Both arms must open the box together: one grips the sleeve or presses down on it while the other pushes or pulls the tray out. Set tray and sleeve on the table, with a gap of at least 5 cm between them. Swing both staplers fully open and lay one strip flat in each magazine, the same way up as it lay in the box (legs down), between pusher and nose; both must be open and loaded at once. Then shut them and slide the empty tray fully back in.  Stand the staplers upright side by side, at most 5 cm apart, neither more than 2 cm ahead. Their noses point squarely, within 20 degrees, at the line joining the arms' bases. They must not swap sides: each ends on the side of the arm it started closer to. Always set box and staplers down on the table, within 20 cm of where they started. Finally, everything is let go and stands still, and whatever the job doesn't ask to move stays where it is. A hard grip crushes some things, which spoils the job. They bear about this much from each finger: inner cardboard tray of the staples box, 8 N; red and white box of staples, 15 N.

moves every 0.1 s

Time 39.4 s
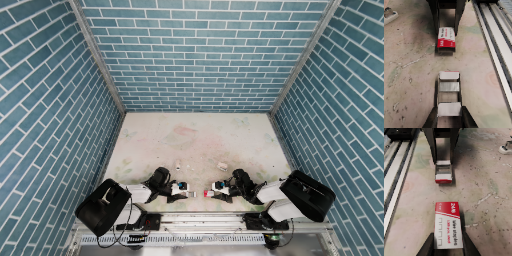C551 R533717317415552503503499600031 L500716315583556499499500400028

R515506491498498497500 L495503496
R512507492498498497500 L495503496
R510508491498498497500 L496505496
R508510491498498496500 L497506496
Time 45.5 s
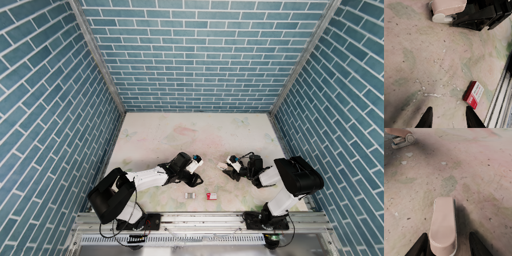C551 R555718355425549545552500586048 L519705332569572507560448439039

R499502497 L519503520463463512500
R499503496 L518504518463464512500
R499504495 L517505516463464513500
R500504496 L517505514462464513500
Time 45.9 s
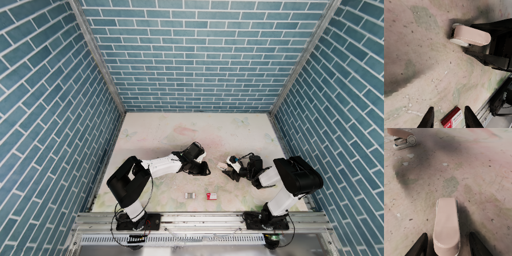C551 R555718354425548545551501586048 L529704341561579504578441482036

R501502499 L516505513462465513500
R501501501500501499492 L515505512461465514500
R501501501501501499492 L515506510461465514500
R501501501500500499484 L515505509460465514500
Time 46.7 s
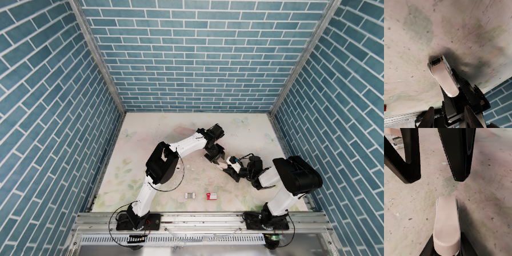C551 R555718354425548546552500585026 L549701357551585486570469564036

R500501499500500500485 L504505500463472513500
R500501499500500500492 L498505494468477511500
R500500500500500500492 L496505492473482510500
R500500499499500500492 L492507488479488509500
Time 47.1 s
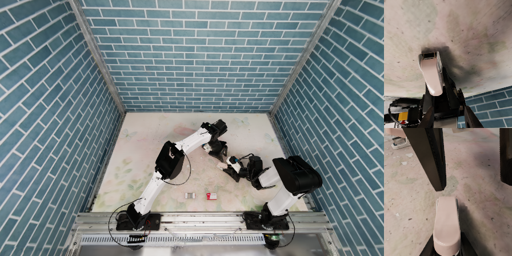C551 R555718354425548546552500585026 L553701360550584478556488582036

L491506488485493507500
L489508488488496506500
L490507489490497505500
L491507491492498504500
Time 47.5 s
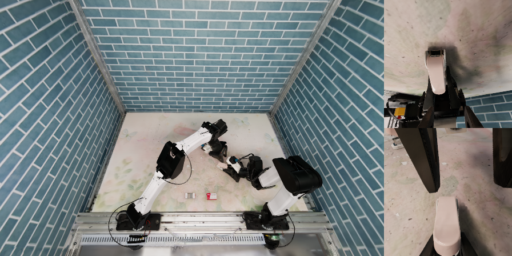C551 R555718354425548546552500585026 L552701359549584475553494585036

L492507492492498504500
L493506493494499503500
L495506495495499502500
L497503497
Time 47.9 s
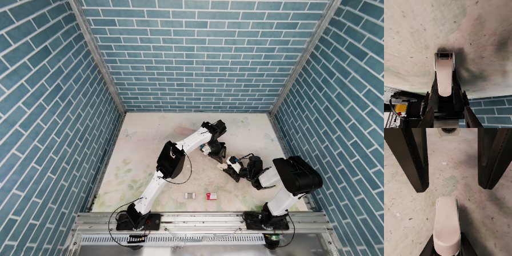C551 R555718354425548546552500585026 L551702358548583472552499586036

L498502498
L499503498
L499503499
L499502500
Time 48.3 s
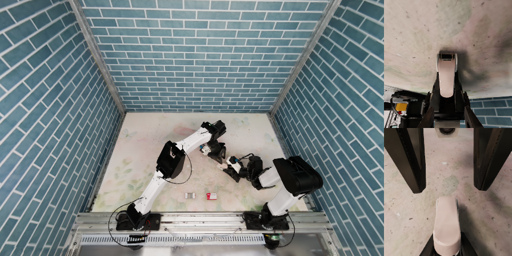C551 R555718354425548546552500585026 L550702357547583471551501586036

hold
hold
L506509495
L512517490501501500500
L515520490
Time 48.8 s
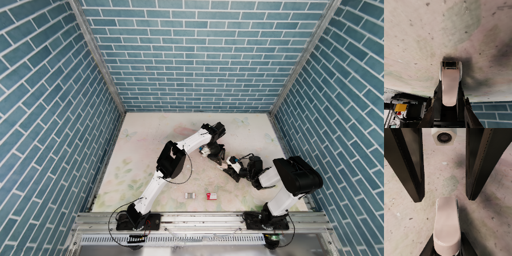C551 R555718354425548546552500585026 L550706356546583470551503586036

L517516492502502499500
L517511495503501498500
L513510497503501499500
L510507499
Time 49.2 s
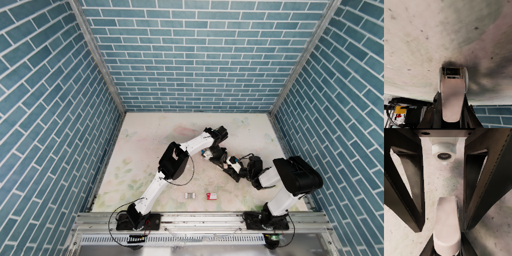C551 R555718354425548546552501585026 L553710354546583469552503585036

L509505499
L507504499502500499495
L506502499502500500495
L505501499502501500495
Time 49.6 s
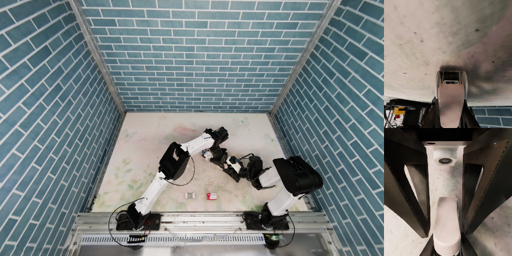C551 R555718354425548546553501585026 L554711354547583470551503586032

L505499499502501500495
L505499499
L505499500
L505498500
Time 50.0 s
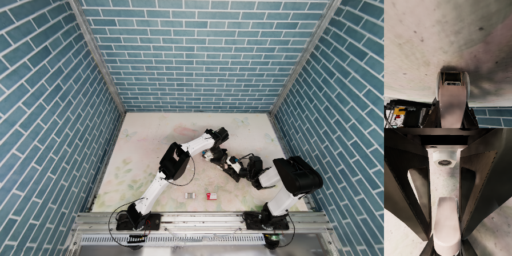C551 R555718354425548546553501585026 L554712353546583469552503585027

L504498502
L502498502
L500499503
hold
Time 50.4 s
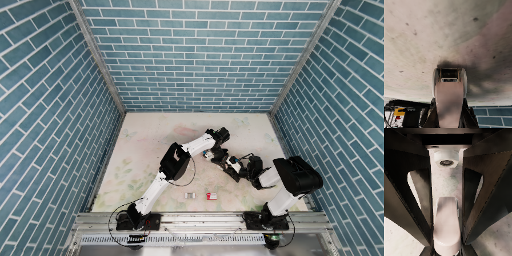C551 R555718354425548546552501585026 L555711353546583470552501585027

L500499501501500500495
L500499501501500499495
L500499501501500499495
L500499501500500499495
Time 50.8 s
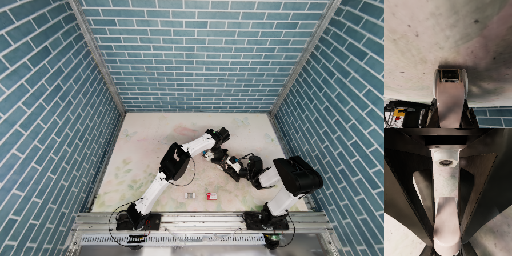C551 R555718354425549546553501585026 L555712353546584470552502585022

L500499500500500499495
L500499500500500500495
L500499499500500500509
L498496501500500499500
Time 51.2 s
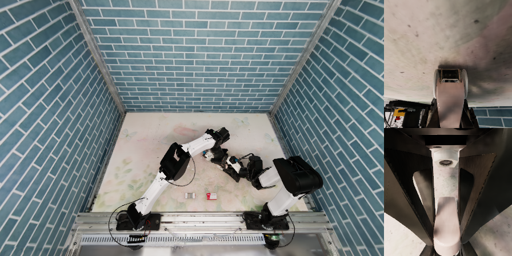C551 R555718354425549546553501585026 L555712353546584470552502585022

L496493502499500498500
L492489504499500497500
L487485507498500496500
L482484510498500496500
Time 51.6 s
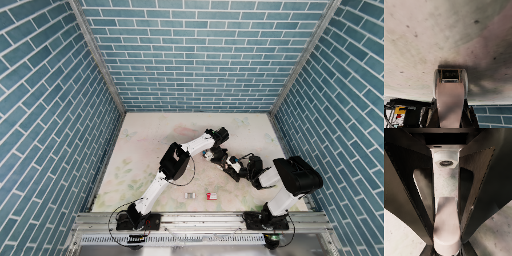C551 R555718354425549546553501585026 L555711353548582468553502585022

L479482513499500496500
L474483515499499497500
L470483518
L466485520501499499500
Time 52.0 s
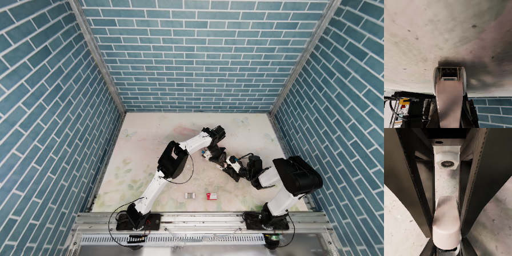C551 R554718354425548545552501585026 L553709354553577464554502584022

R501502499 L463488522
R502503498 L459493523502498502500
R502503497 L457497524502497503500
R501501497 L461501521502498503500
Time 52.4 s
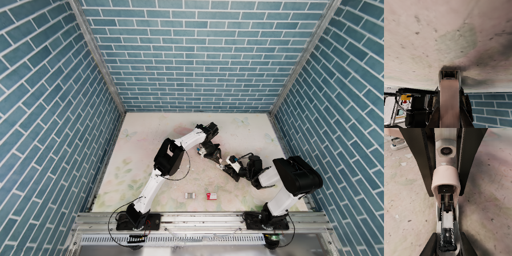C551 R555718354426549546553501585026 L546708359556574464553502585022

R500501497 L469503516502499502500
R500501497 L476502512
R500501498 L482500509
L484499509501499501500
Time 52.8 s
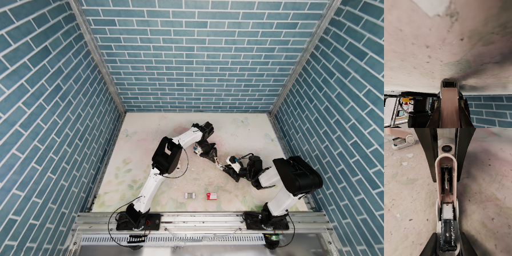C551 R555718354425548546552501585026 L542710361556575464553501585022

L483499510
L481501511
L480502512501499500500
L480503512
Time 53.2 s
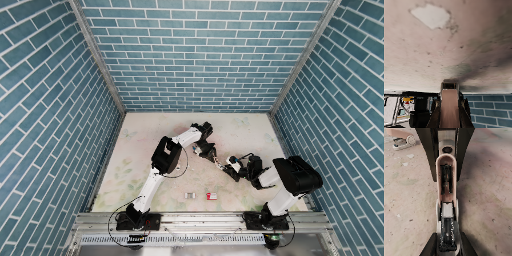C551 R554718354425548545552501585026 L541711362557574463554501584022

L481502512
L482502512501498502500
L482501512501498503500
L482502512501498503500
L482501512501498503500
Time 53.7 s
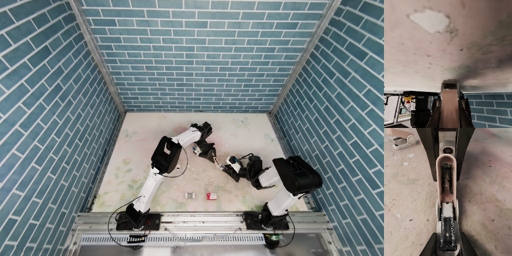C551 R554718354425548545552500586026 L541711362557573463554500584022

L482502512501497503500
R501502499 L483502511501497503500
R501502499 L483502511501497503500
R501502499 L483502511501498504500
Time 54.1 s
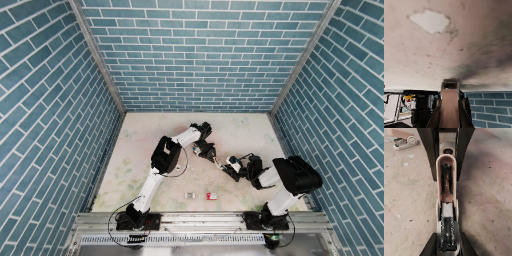C551 R554718354425548546552500586026 L541710362558572462554500584022

R501502499 L484502511501498504500
R501502499 L484502511501498504500
R501502499 L484502511501497504514
R501502499 L484502511501497504514
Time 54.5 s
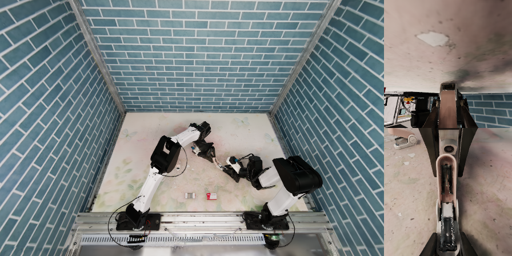C551 R554718353425548545551500586026 L538711364557574464553500585031

L488500508500498503508
L500498497
L509497490499503499500
L510498489499503499500
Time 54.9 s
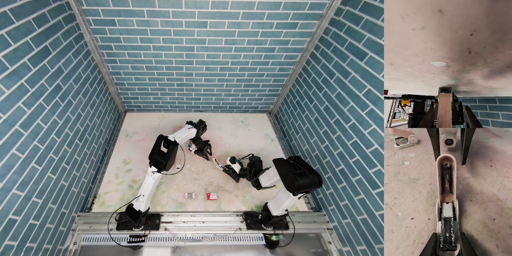C551 R554718353425548545551500586026 L534711367556576466551501586035

L505493494
L499487500
L493476505
L490468507
